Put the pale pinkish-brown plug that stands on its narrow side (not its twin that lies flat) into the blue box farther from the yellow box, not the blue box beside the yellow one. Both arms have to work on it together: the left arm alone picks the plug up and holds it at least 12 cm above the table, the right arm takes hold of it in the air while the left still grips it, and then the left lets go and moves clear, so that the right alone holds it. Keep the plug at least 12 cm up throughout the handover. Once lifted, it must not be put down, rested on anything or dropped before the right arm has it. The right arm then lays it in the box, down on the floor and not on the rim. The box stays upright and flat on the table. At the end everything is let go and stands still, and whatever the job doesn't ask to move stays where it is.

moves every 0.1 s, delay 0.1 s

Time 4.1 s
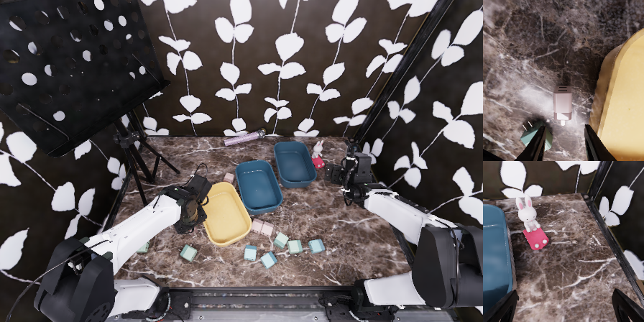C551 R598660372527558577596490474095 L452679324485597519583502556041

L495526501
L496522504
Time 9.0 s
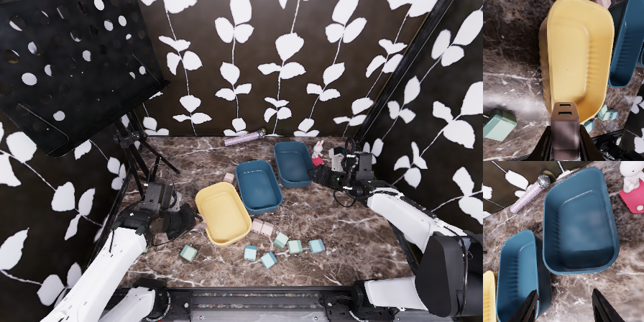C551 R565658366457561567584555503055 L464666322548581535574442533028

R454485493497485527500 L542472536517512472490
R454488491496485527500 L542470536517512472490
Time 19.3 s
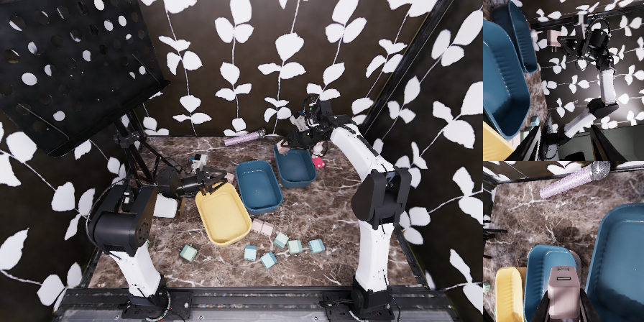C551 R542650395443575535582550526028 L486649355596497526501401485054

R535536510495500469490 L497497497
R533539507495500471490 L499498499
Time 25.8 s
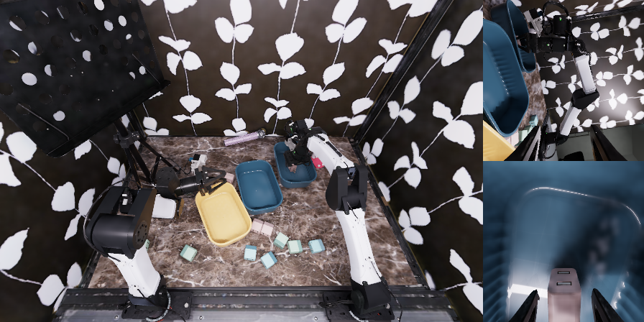C551 R558690402493597523597501525054 L486648354597497526501401485054

R500495500
R500488501
R500481501
R500468501503500501500
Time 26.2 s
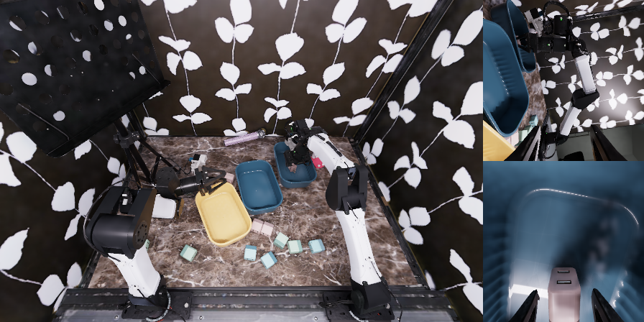C551 R558688403493597524597501525054 L486648354597497526501401485054

R500464498504500501500
R501460494506500501500
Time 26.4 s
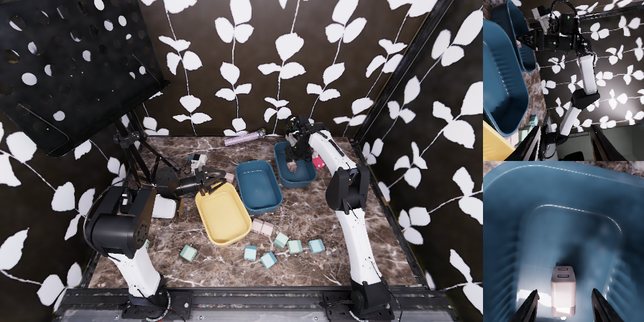C551 R558683404492596527597500525054 L486648354597497526501401485054

R501448495511500502500
R501440498514500503500
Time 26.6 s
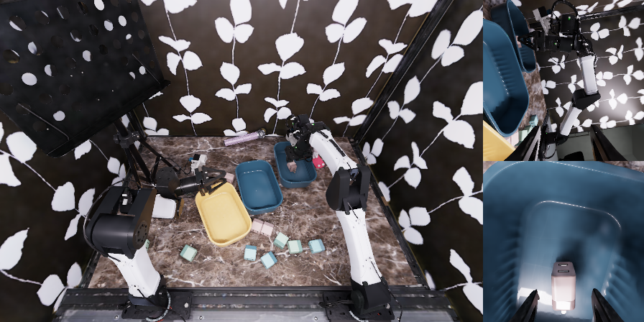C551 R558682402493596526597501525054 L486648354597497526501401485054

R499438505516500503500
R499456507513500503500
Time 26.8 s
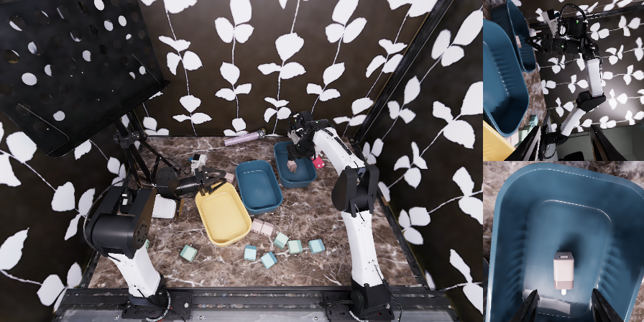C551 R558674401492595531597500525054 L486648354597497526501401485054

R500478504507500501500
R500491500
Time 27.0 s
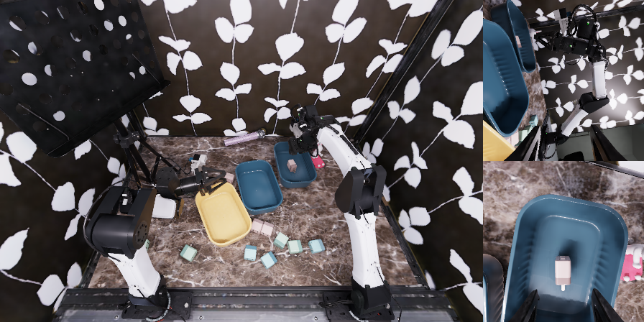C551 R558667403490592538597500525054 L486648354597497526501401485054

R500494499
R501494499
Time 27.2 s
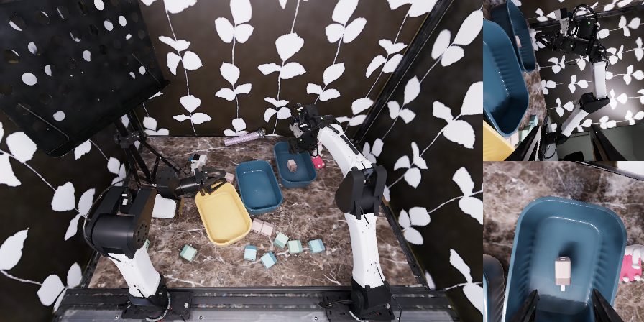C551 R558667403490592538597500525054 L486648354597497526501401485054

R501494499
R501493499
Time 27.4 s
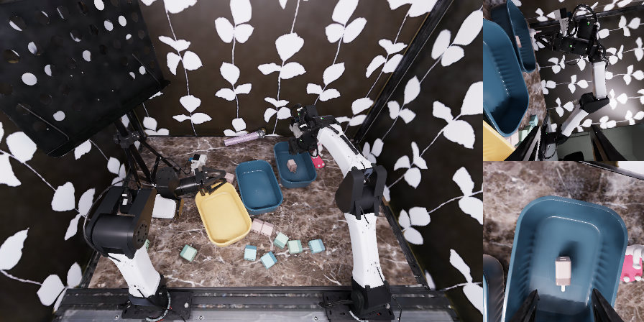C551 R558668403490592537597500525054 L486648354597497526501401485054

R501489501
R500488502503500501500
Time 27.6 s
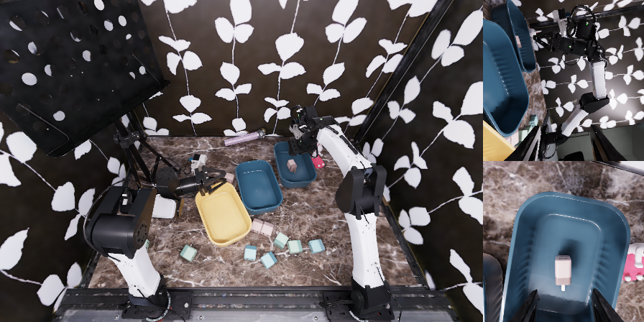C551 R558668402491592537597500525054 L486648354597497526501401485054

R500491502
R500495501
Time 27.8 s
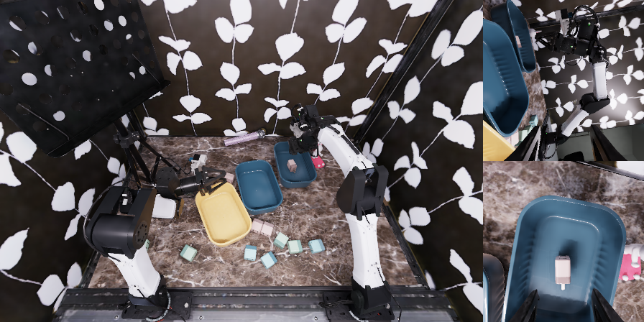C551 R558666403490592539597500525054 L486648354597497526501401485054

hold
hold
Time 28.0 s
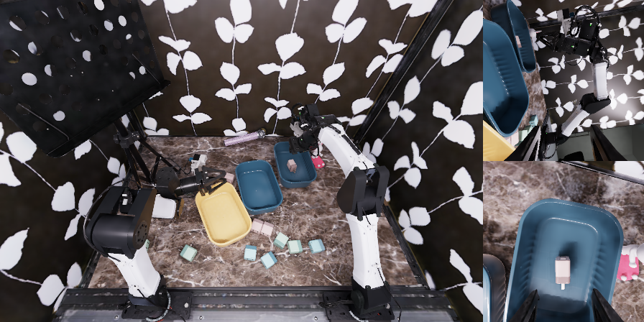C551 R558665403490591539597500525054 L486648354597497526501401485054

hold
hold
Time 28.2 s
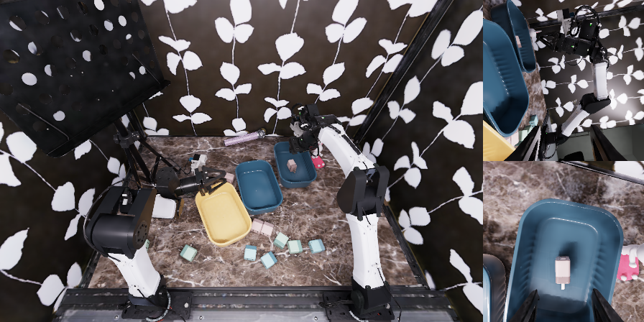C551 R558665403490591539597500525054 L486648354597497526501401485054

hold
hold
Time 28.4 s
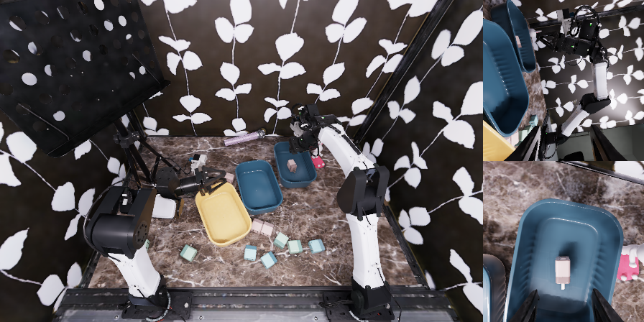C551 R558665403490591539597500525054 L486648354597497526501401485054

hold
hold
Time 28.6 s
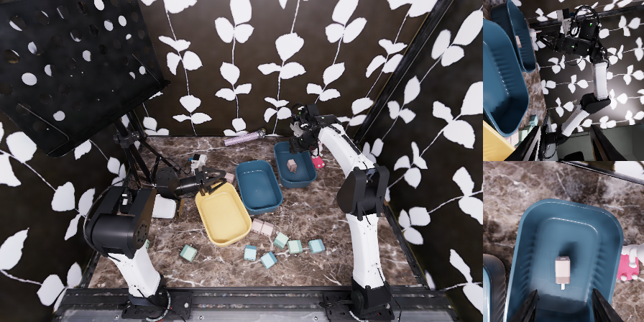C551 R558665403490591539597500525054 L486648354597497526501401485054

hold
hold
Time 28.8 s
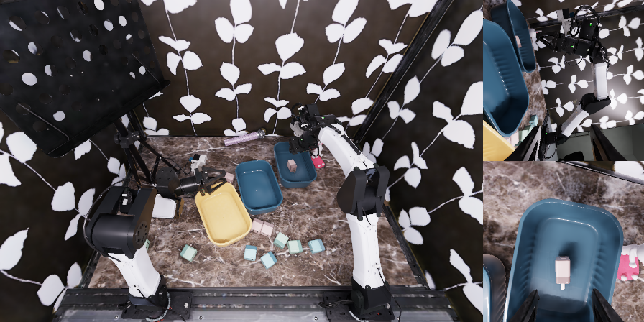C551 R558665403490591539597500525054 L486648354597497526501401485054

hold
hold
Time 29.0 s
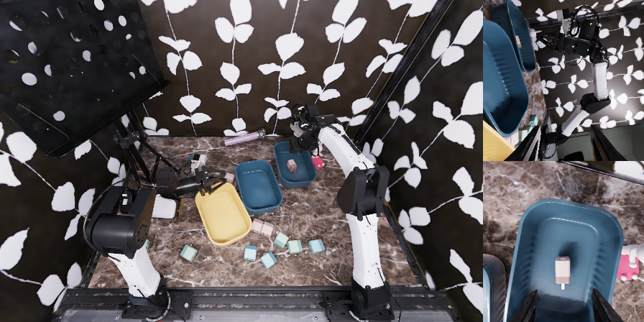C551 R558665403490591539597500525054 L486648354597497526501401485054

hold
